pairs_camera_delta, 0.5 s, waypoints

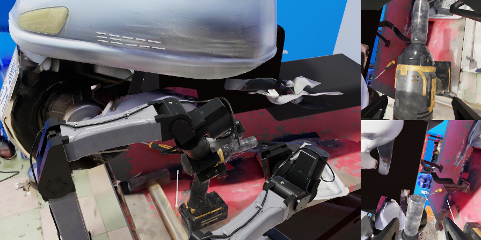R 223 88 1040, -30 -40 87, 24 85 48, 61. L 64 91 984, 26 29 92, 44 82 -38, 92. Camera 884, 0 -83 -56

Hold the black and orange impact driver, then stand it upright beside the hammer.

R: position x=-5 y=-4 z=-4 rotation rx=+1.8 ry=-1.0 rz=-0.8 grip=-1 | L: position x=+11 y=-7 z=+3 rotation rx=+2.5 ry=+0.1 rz=+3.5
